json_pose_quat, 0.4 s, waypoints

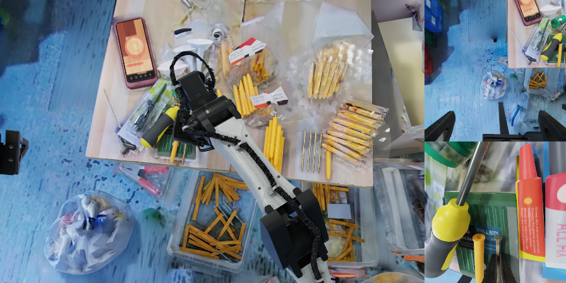R 423 66 26, 13 31 -94, 0 -95 -31, 4. L 275 357 296, 45 1 -89, 2 -100 0, 94. Camera 106 -33 975, 31 4 -95, 13 -99 0
{"right": {"position": [0.423, 0.066, 0.026], "rotation": [0.159, -0.985, 0.008, -0.063], "gripper": 0.004}, "left": {"position": [0.275, 0.357, 0.296], "rotation": [0.003, -0.973, -0.011, -0.229], "gripper": 0.094}}

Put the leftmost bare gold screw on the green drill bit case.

{"right": {"position": [0.424, 0.067, 0.057], "rotation": [0.171, -0.981, 0.005, -0.087], "gripper": 0.019}, "left": {"position": [0.274, 0.357, 0.296]}}
